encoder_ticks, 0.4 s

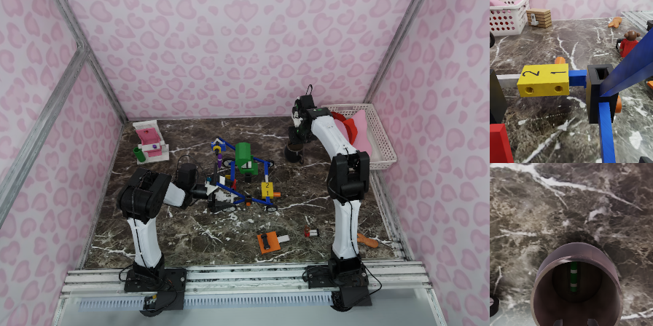R joints 9 125 113 -57 1 1, 504 -219 123, 35 5 -94, 14 -99 0, 16. L joints -17 113 38 40 71 34, 290 51 72, -1 -98 -19, -100 1 0, 87. Camera -178 11 986, 55 -1 -83, -2 -100 0
2154,3472,3338,1397,2055,2062,16,1856,3334,2483,2509,2852,2432,87

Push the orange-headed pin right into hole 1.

2159,3437,3285,1434,2048,2029,25,1856,3334,2483,2509,2852,2432,86
